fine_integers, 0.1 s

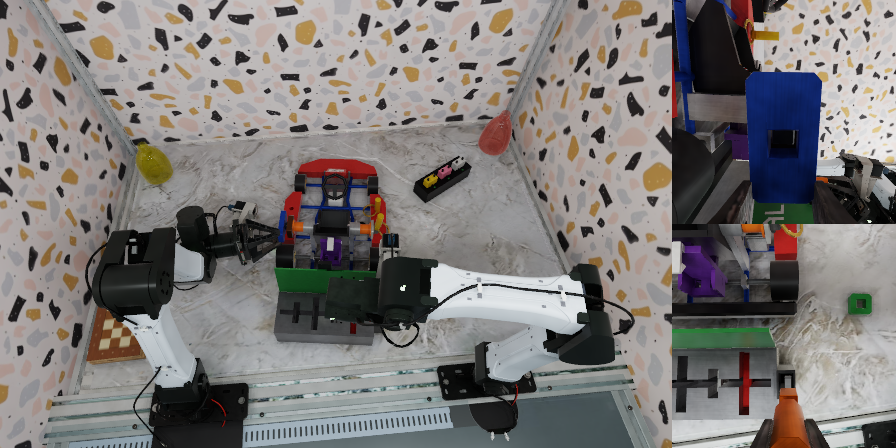R 131 -88 196, 48 -8 -87, -13 -99 1, 19. L 327 130 114, 10 -99 -4, 5 -3 100, 36. Camera -157 17 910, 54 -3 -84, -8 -100 -2
13084,-8831,19571,29895,-1948,7774,1892,32705,12964,11414,16055,1155,465,3587

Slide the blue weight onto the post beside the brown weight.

13090,-8727,18805,29998,-2002,7778,544,32609,12554,11412,16038,1125,478,2476
